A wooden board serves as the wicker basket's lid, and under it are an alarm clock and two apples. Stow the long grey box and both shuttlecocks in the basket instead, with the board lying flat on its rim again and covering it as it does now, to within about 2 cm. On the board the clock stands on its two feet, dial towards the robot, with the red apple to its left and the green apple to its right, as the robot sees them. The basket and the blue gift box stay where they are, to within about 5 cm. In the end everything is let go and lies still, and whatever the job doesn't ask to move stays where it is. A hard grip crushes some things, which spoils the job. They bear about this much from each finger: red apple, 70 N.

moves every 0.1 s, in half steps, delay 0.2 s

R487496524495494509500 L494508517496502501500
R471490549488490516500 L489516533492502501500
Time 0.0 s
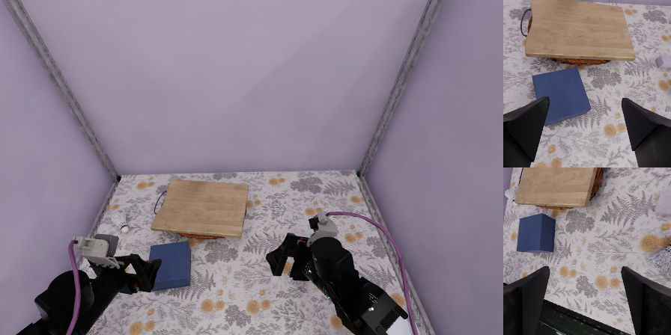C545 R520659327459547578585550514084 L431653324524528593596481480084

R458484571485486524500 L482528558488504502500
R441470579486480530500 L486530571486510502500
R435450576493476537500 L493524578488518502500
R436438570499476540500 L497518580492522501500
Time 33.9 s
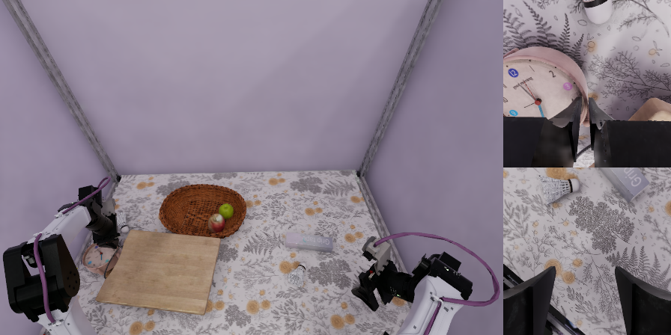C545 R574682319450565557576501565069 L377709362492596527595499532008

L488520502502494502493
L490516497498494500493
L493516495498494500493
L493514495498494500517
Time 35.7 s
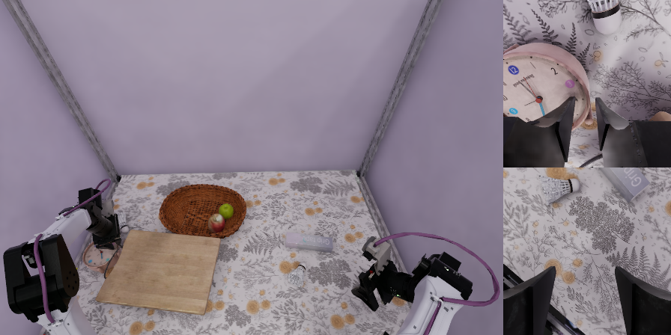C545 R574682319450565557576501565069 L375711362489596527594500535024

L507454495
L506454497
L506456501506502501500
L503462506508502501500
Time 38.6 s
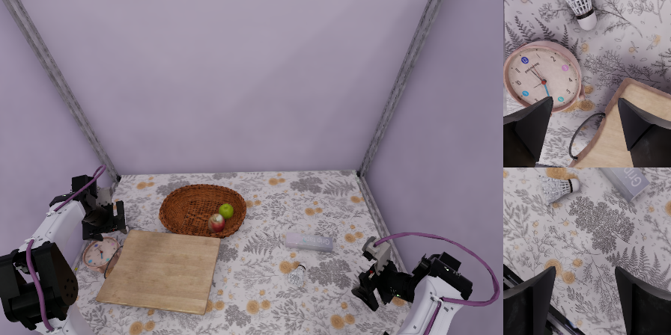C545 R574682319450565557576501565069 L379693366492593535597499524076

L565456497502526498500
L564468503502524498500
L569474510504524499500
L582474517508526499500
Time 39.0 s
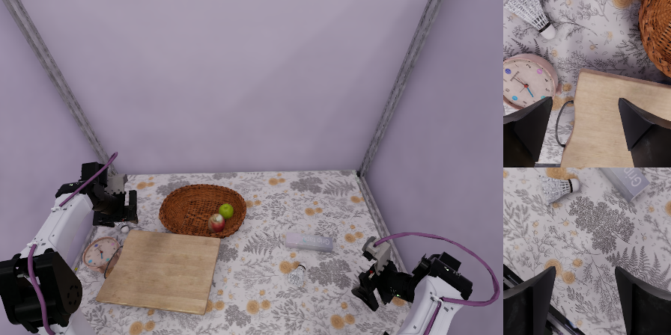C545 R574682319450565557576501565069 L393683370500591541600497506076

L569478514506520499500
L572484518508520499500
L569486526510520499500
L576488533510520497500
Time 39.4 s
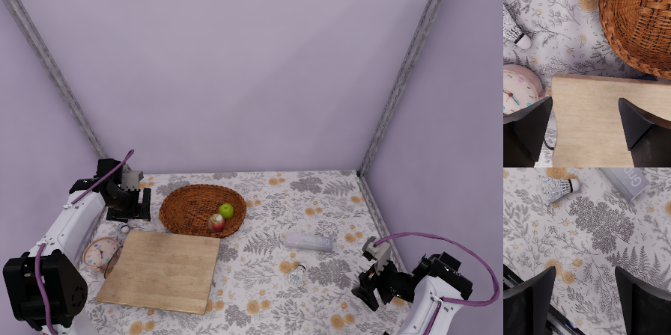C545 R574682319450565557576501565069 L405681372506590543600497494076

L562488531510516497500
L570494536510518497500
L572502536508518499500
L581504539508520499500
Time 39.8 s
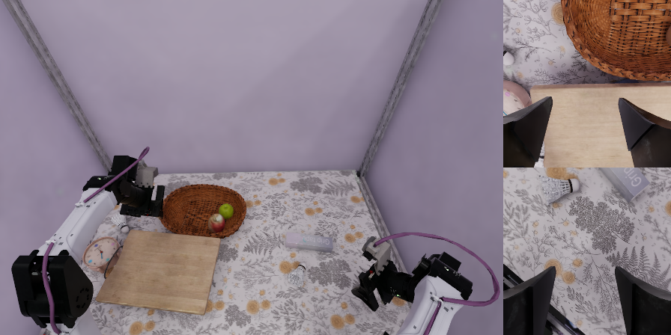C545 R574682319450565557576501565069 L414679375510588546599497485076

L564502535508516499500
L570500534508518497500
L570498536510518497500
L579496543512520498500
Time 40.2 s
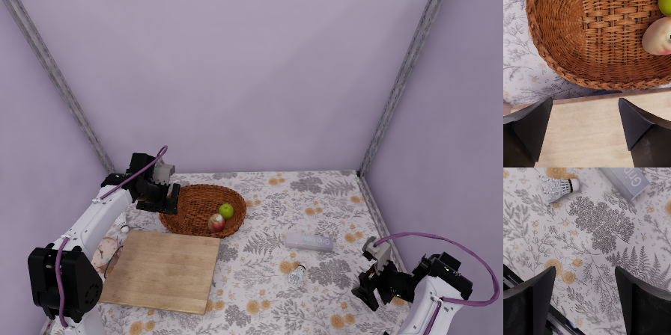C545 R574682319450565557576501565069 L428680379516587547596497474076

L564500535510516499500
L572502534508520499500
L574502534508520499500
L583500542510522499500
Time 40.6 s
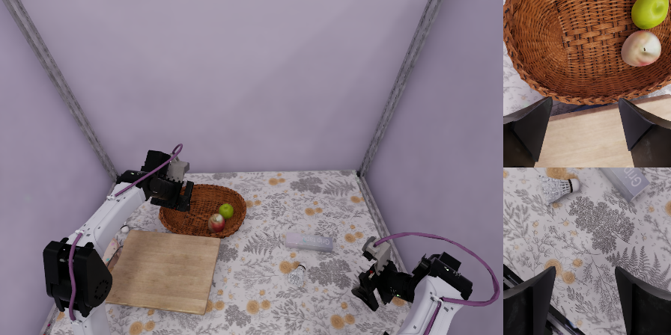C545 R574682319450565557576501565069 L437680383520585549594497466076

L564504531508518499500
L569512530506520499500
L571520530506522499500
L582522537508524499500
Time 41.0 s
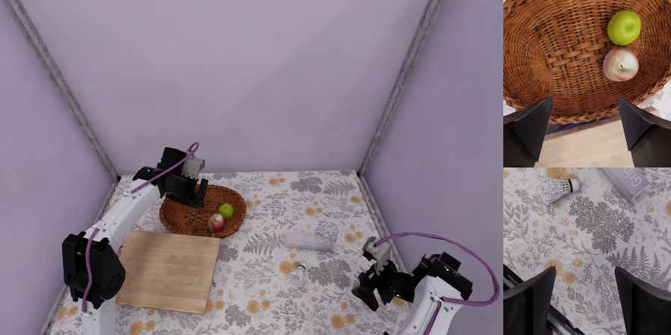C545 R574682319450565557576501565069 L448680388525583549591498458076

L563524529506518501500
L561536525504518501500
L559546524502518500500
L558550530504518501500
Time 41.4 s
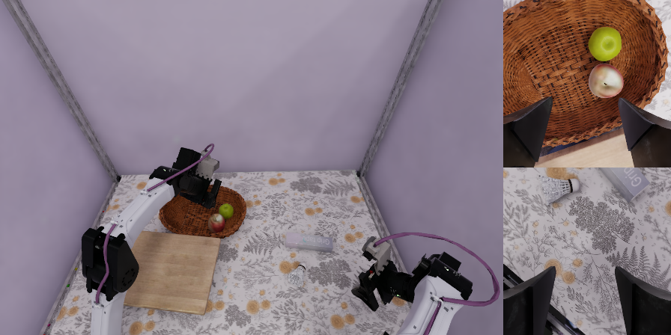C545 R574682319450565557576501565069 L458684392529583548586499449076

L551548527502516500500
L536548519502512502500
L528536514502510500500
L520530515502508500500
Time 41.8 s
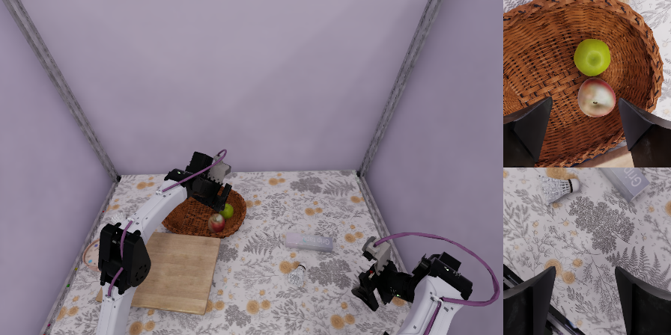C545 R574682319450565557576501565069 L466692394531584545583499444076

L516528514502508500500
L514528512502506500500
L515526510502506500500
L515522508502506498500
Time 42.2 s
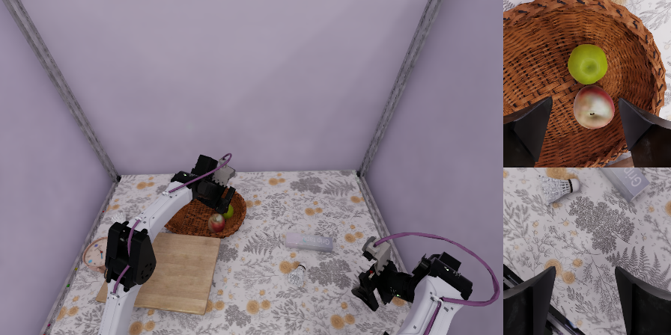C545 R574682319450565557576501565069 L468696395532584544581500441076

L515524508500506498500
L513528506
L511528506
L510520503
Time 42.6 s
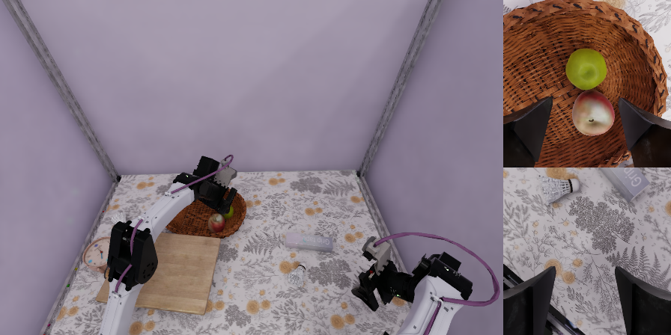C545 R574682319450565557576501565069 L469698396533584544580500440076

L510512503
L510508503
L508508503
L508508503
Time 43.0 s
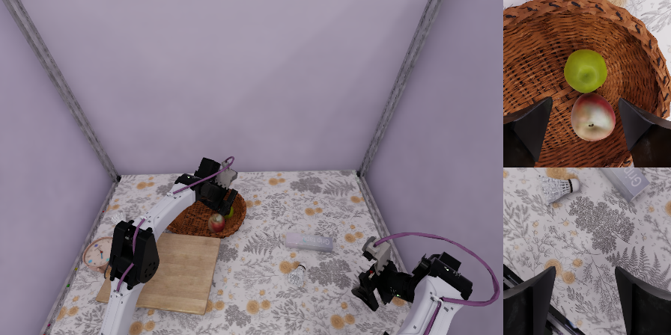C545 R574682319450565557576501565069 L469700396533584543580499440076

L506508503
L504510501
L502506500
hold
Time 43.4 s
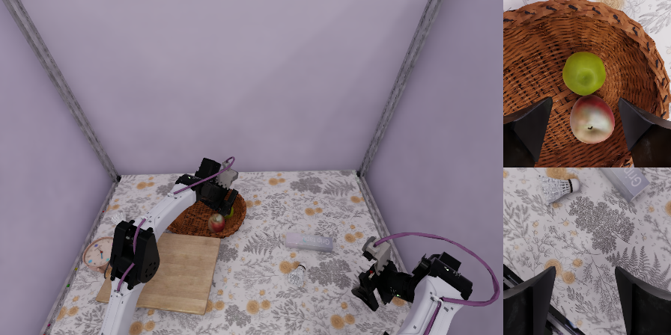C545 R574682319450565557576501565069 L470701397534584543579499439076

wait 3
L505522511
L511542524
L516562530
L520570531
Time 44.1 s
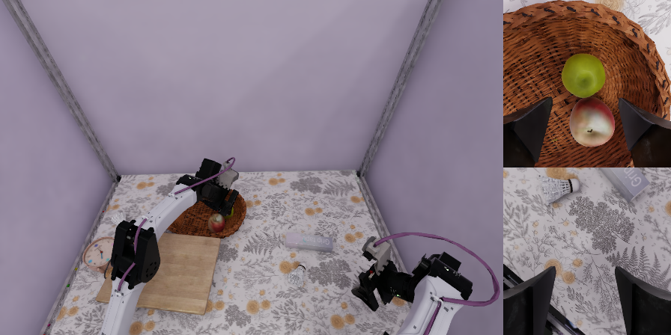C545 R574682319450565557576501565069 L471702397534584543579499439076

L519558525
L519540525
L515510522508500499500
L509492519508498497500
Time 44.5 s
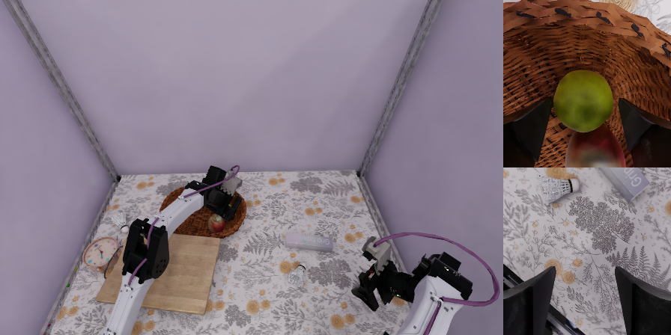C545 R574682319450565557576501565069 L473716400533586540579498439076

L504492513
L501492510
L499492508
L499492508
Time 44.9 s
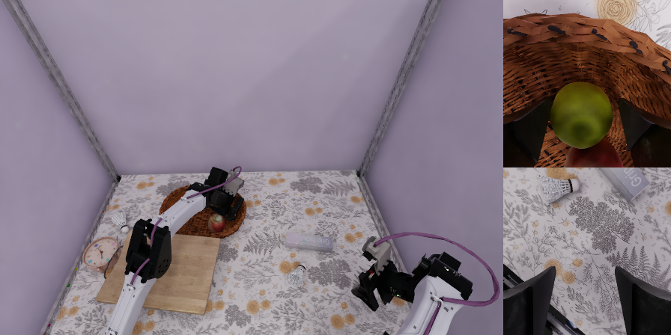C545 R574682319450565557576501565069 L474717402534584542579499438076

L497492506
L497492506
L497494504500498502460
L498494502500500502460
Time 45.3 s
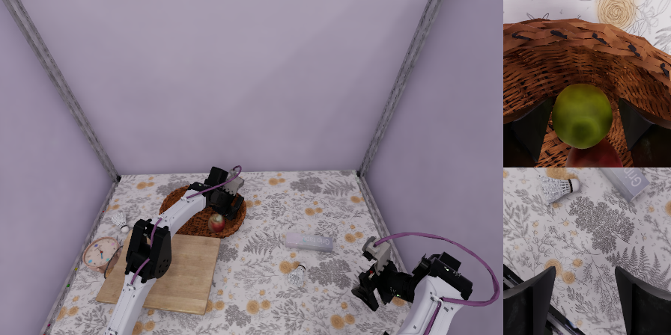C545 R574682319450565557576501565069 L475716402534584542579499438076

L498496500500500502460
L493504491495498503460
L498478484498498502460
L505450480500498500460
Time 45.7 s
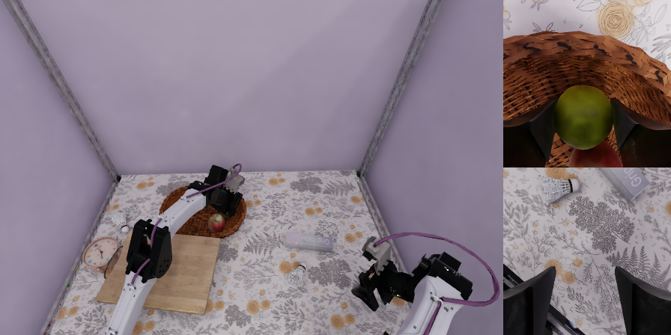C545 R574682319450565557576501565069 L475715404535583544579500438058

L511412475504498499490
L520374472509498495490
L526340473515498492490
L520346485517498490490
